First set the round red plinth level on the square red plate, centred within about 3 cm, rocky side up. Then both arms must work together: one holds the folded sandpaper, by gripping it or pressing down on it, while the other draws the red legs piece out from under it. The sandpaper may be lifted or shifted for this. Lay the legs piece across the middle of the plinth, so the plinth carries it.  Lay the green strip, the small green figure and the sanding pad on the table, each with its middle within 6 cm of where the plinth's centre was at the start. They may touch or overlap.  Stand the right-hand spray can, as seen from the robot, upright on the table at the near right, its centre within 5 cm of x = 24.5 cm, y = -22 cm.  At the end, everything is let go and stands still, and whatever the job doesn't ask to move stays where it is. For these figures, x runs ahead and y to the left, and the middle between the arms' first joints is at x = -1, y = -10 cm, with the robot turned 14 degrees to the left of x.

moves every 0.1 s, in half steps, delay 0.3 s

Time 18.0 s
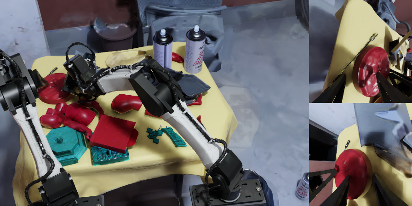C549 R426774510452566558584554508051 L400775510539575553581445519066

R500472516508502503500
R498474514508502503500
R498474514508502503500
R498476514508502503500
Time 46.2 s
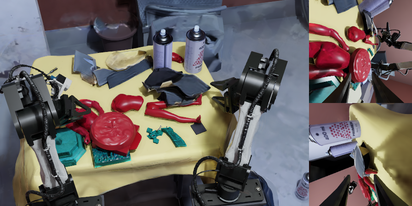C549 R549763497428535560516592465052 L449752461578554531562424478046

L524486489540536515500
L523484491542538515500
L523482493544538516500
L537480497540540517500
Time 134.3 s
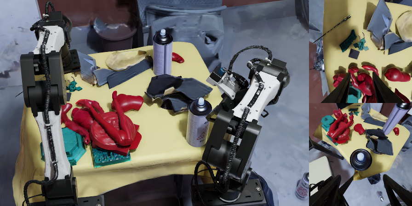C549 R544734450441573536554502584093 L429751500498597523595494532048

L509540433462450483500
L510540435462450481500
L510542439464452481500
L507540444466460482500
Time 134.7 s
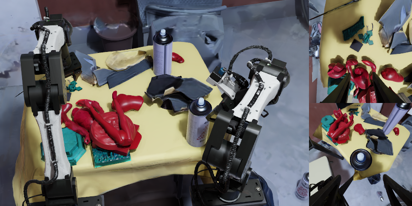C549 R544734450441573536554502584093 L430753493499599512585494553048

L508538449468466484500
L510540451470470484500
L510540453470470484500
L510538455472474484500
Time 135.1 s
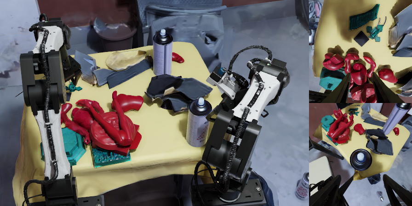C549 R544734450441573536554502584093 L430755489504600505572494569048

L510540453470474486500
L510540451470476486500
L510536453471482486500
L507532457473488489500
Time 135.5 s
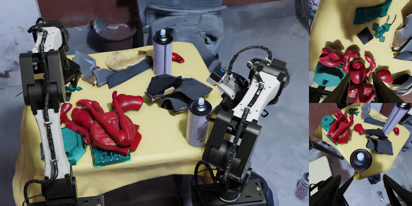C549 R544734450441573536554502584093 L430757488507600502565494576048

L507532459475492491500
L507530459477494491500
L507528461477494491500
L507528461479496491500
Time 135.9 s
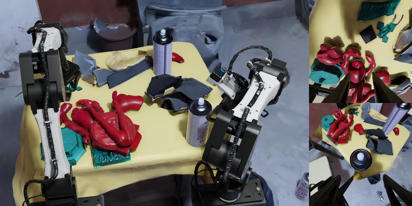C549 R544734450441573536554502584093 L431758487509600499559495581048

L505526464481496494500
L504518472484498496500
L504510482490500497500
L503504490
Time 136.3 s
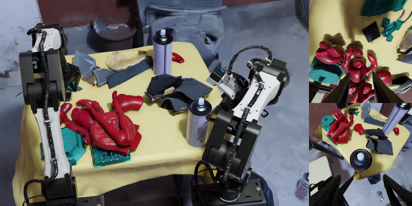C549 R544734450441573536554502584093 L431760484512599494557498582048

L501500496
hold
hold
hold
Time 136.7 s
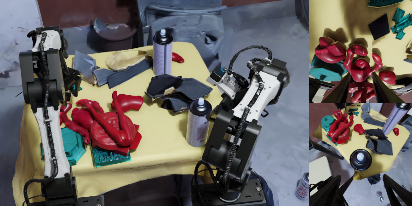C549 R544734451441572536554502584093 L432761482513599489557501582048

L502508496
L507516493
L511526491
L514526502508500501500
L513520512512500503500
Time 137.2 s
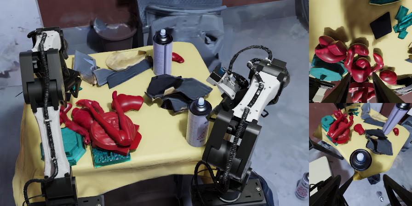C549 R544734451441572536554502584093 L432763480514598486557504582048

L511514522516500504500
L509508527518500502500
L509508527516502502500
L511508522514502502500
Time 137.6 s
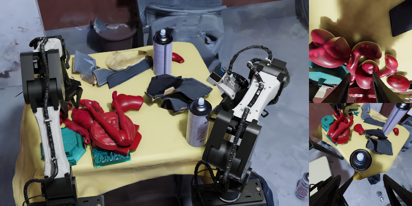C549 R544734451441572536554502584093 L433769476515597482556507583048

L512512516510502501500
L513516512510502501500
L513520512508502501500
L515518512508502501500
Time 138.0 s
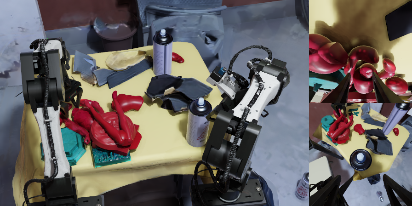C549 R544734451441572536554501584093 L432770478514598486556504583048

L513516508
L513510508
L511506505
L511504505
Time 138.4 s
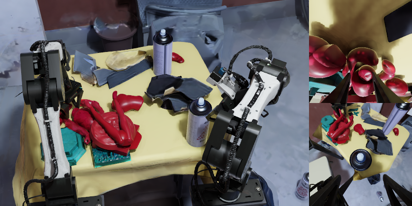C549 R544734451441572536554501584093 L433771478514598489555502583048

L511504505
L509504505
L505502505
hold
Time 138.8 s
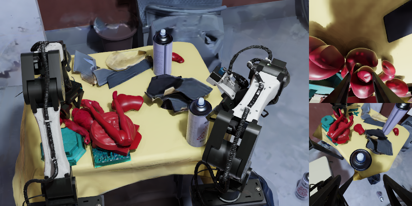C549 R544734451441572536554501584093 L433772478514598489556501583048

hold
hold
hold
hold
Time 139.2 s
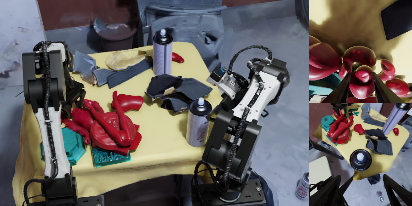C549 R544734451441572536554501584093 L434772479514598489556501583048

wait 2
L498500502500500502495
L498500502500500502495
L498500502500500502490
L498500500500500500490
L498500500500500500490
L500500498498500500490
L500500498498500500490
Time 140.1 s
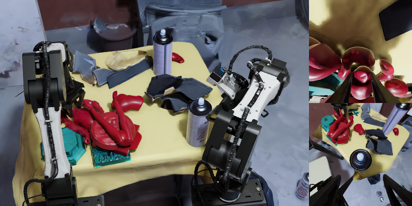C549 R544734451441572536554501584093 L434772479514599490556500583038

L501500496498500500490
L502500496498500498490
L502500496498500498495
L503500494498500498495
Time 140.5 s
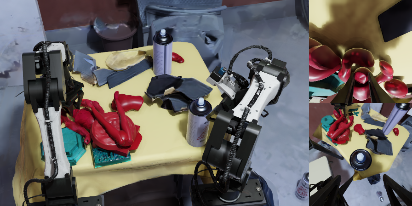C549 R544734451441572536554501584093 L434772480513599491556501583030

L505500495498500498490
L503500494498500498495
L503500494498500498495
L505500495498500498495
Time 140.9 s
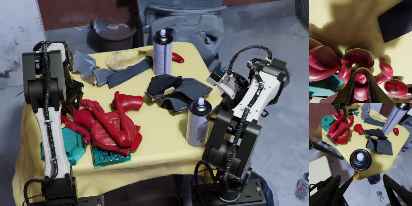C549 R544734451441572536554501584093 L434772480512599491556501583026

L505500495498500498505
L505500495
L505500495
L505500495
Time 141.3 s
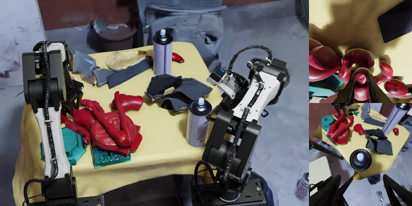C549 R544734451441572536554501584093 L434772480513599491556500583025

L505500495
L505500495
L505500495
L505500495
L503500494
L498500498
L492500501
L485500506
L479500509
L474500515
L469498518
L469500518
L465498520501504506505
L461498523503504508500
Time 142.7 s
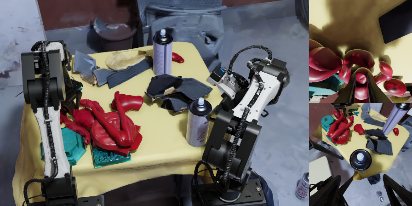C549 R544734451441572536554501584093 L433772480516598489556500583023

L457498525503502508500
L456498527505502509505
L454492530507502509500
L456486533509504511505
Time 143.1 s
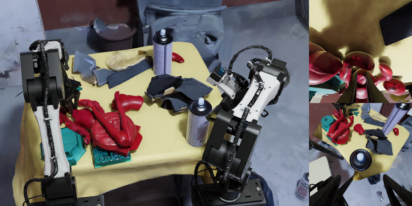C549 R544734451441572536554501584093 L432773480517598487556501583019

L460484533511504511505
L464486530511504511500
L466488528511502511505
L466488530511502511500
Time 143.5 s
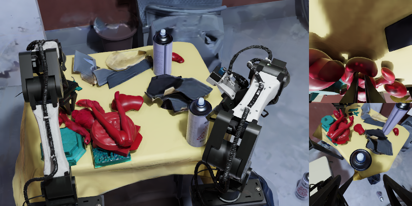C549 R544734451441572536554501584093 L430774480518597485556502583011

L466488530511502511505
L471490525511502511505
L478494515507502509500
L487498510503502506505
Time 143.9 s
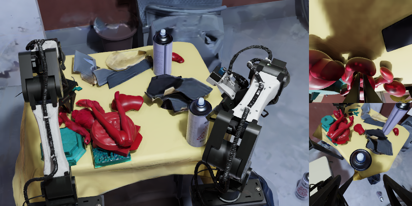C549 R544734451441572536554501584093 L430773481518597486556501583006

L491498511
L495500509504500502505
L499502504
hold
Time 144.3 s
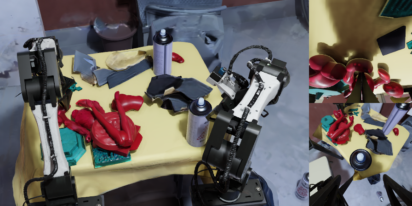C549 R544734451441572536554501584093 L426772484514598489557501582000

hold
L502504502
hold
hold
hold
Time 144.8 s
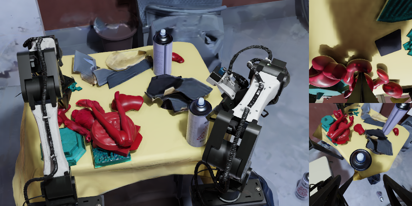C549 R544734451441572536554501584093 L426772484513599489557501582000

L502502496
L502502496
L502502496
L503490494497500496540
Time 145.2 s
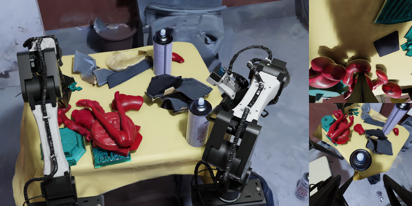C549 R544734451441572536554501584093 L426772485513599490557501582000

L505480495495502493540
L507462493493502491540
L511446491491504489523
L534436474486508482514
L556436455481510475500
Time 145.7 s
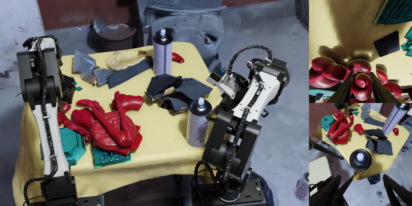C549 R544734451441572536554501584093 L426771485513599489557501582048

L559452449481510477500
L552460456486508482500
L544464469492508485500
L540464473494506487500
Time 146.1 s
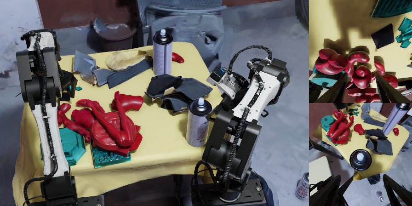C549 R544734451441572536554501584093 L428766482519597484559502581062

L538464473495506489500
L536466472495506489500
L532466474495504491500
L527466475497504492500
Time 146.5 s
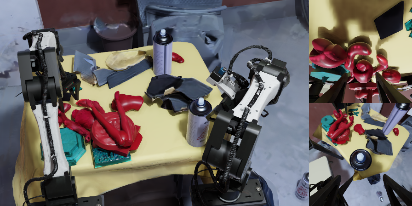C549 R544734451441572536554501584093 L432765480522595481560502580062

L523464479499504494500
L521466478499504494500
L521464480499504494500
L521464480499504494500
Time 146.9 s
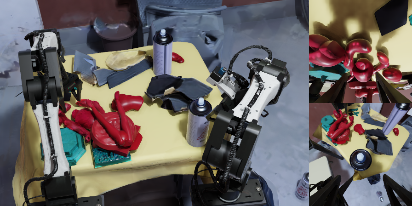C549 R544734451441572536554501584093 L433765479523595479561502579062

L518466484499502494500
L514478488
L507490493
L502500496
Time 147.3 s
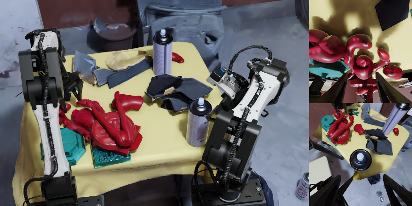C549 R544734451441572536554501584093 L435762478525595479562501579062

hold
L500504502
L498504502
L498504502
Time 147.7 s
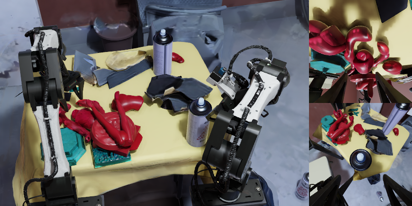C549 R544734451441572536554501584093 L436760477526594478562501579062

L498504502
L498504502
L498504502
L498504502
L500504502
L500504502500500500522
L498504502500500500522
L498504502500500500511
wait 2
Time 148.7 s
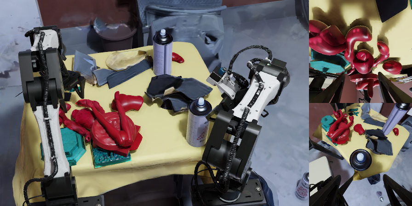C549 R544734451441572536554501584093 L436760477526594478562501579083

hold
L510516501
L522530499
L525542497
L524542503
L515532510506496501500
L508528513508496503500
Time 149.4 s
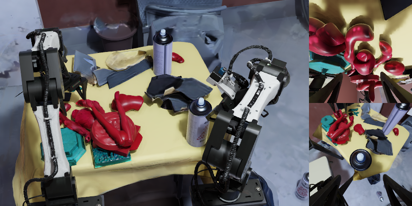C549 R544734451441572536554501584093 L438763475526593475563503577083

L508526513506494503500
L511522511506496503500
L509518511506496501500
L508518513504496501500
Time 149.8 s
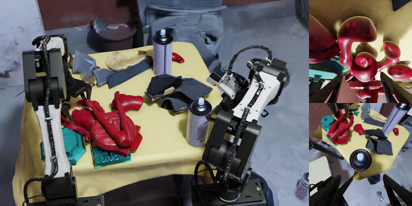C549 R544734451441572536554501584093 L439768474526594476564502577083

L510516515504494501500
L512516518
L512516516
L509514511
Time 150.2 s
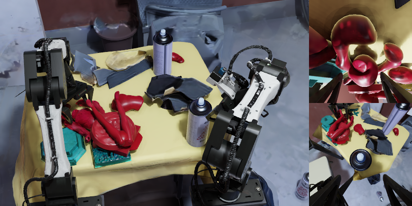C549 R544734451441572536554501584093 L440770475526594477564501577083

L507514509
L505514507
L505514507
L505512507
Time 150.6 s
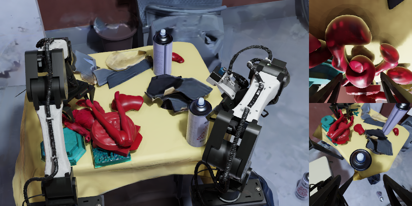C549 R544734451441572536554501584093 L441770476526594479563500577083

L503512504
L502508502
hold
hold
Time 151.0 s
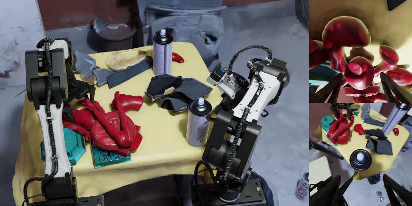C549 R544734451441572536554501584093 L442771476526594479562501578083

hold
L500502500500502500495
L500502500500502500495
L500502500500502500490
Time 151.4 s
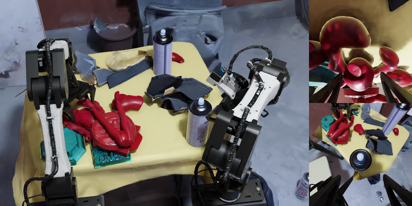C549 R544734451441572536554501584093 L442771476526594479562501579083

L500500500500502500490
L500498500500502500490
L500498500500502500490
L500498500500500500490
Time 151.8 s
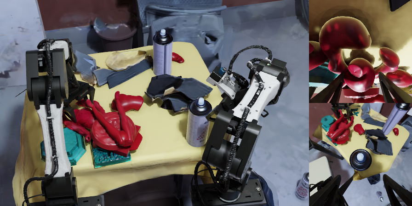C549 R544734451441572536554501584093 L442772476526594479562501579071

L500498500500500500495
L500498500500500500495
L500498500500500500495
L500498500500500500505
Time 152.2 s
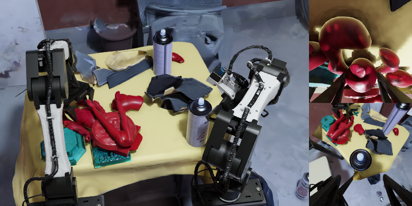C549 R544734451441572536554501584093 L442772476526594479562501579068

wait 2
L494498503
L489496507
L480496512
L474494515
L478494513
L474494515
L470494514
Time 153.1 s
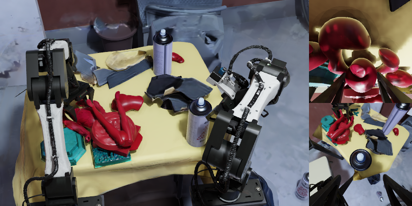C549 R544734451441572536554501584093 L442772477526594477562501578068

L468494516
L466494514
L464492512
L465492510
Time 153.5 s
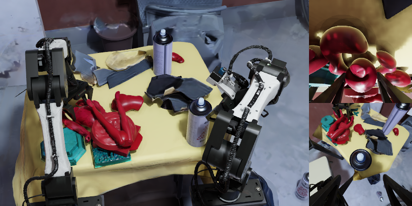C549 R544734451441572536554501584093 L440772478527594478563501578068

L469492508
L473492505
L478494501
L480494501
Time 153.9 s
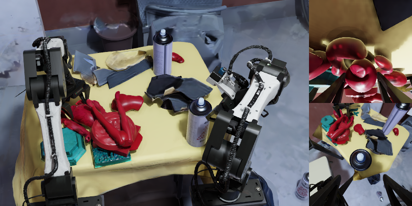C549 R544734451441572536554501584093 L438772480528594479562499578068

L480492501
L482494500
L488494497
L497496494
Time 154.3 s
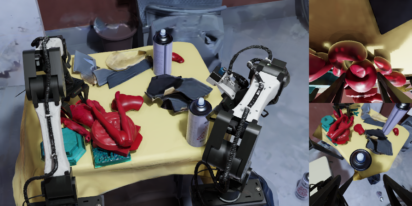C549 R544734451441572536554501584093 L437772481527594479562499578068

L501496494
L502496496
hold
hold
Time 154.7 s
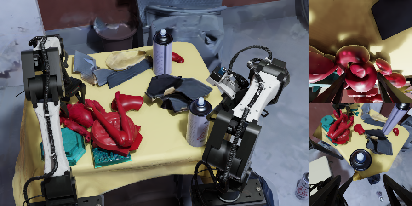C549 R544734451441572536554501584093 L435771480526594479562501578068

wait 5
L499498504
L497500506
L495500507
L491504507
L493506505
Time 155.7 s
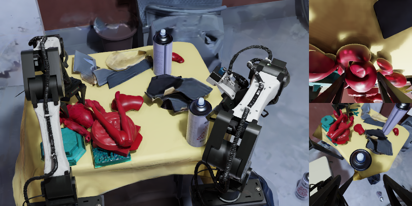C549 R544734451441572536554501584093 L435771480526594479562501578068

L494508499
L495510495
L497510496
L497510496
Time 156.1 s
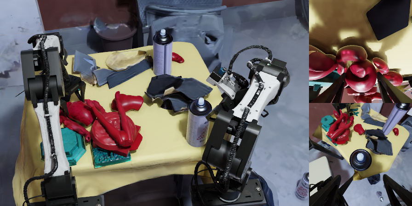C549 R544734451441572536554501584093 L434770482526595480562500578068

L497510496
L496508498
L496506498
hold
hold
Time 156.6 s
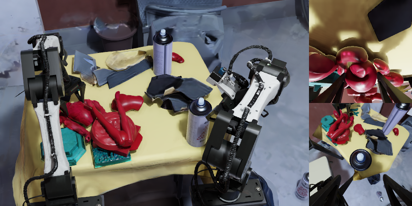C549 R544734451441572536554501584093 L434771482526594479562500578068

hold
hold
L500500500500500500514
L500500500500500500512
L500500500500500500507
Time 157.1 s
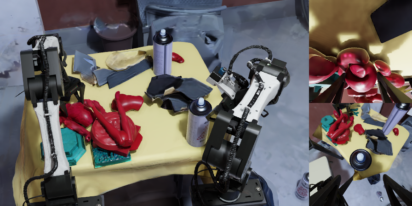C549 R544734451441572536554501584094 L434771481526594478562501578068

hold
hold
hold
L491470509505500507500
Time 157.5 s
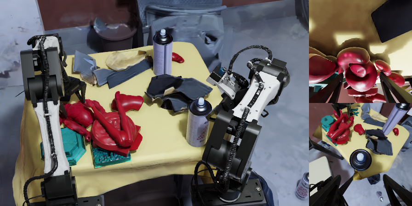C549 R544734451441572536554501584094 L434771481526594478562501578080

L482442516510500513500
L454424532521502525500
L428416541528502534500
L412424545531504538500
L405432547533504538500
L412444543530506536500
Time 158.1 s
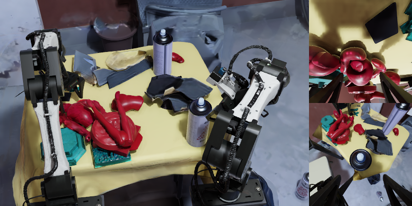C549 R544734451441572536554501584094 L430766485519597483563501578080

L413458551530506532500
L409464563535508529500
L409472569535508527500
L407488569531506522500
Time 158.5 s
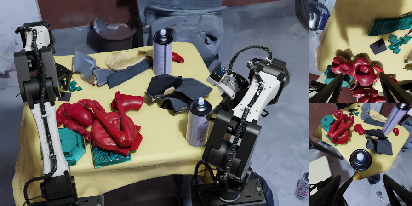C549 R544734451441572536554501584094 L417761489505599490564504577080

L406502571530506518500
L408520571526508515500
L430522558521508513500
L432522560521508513500
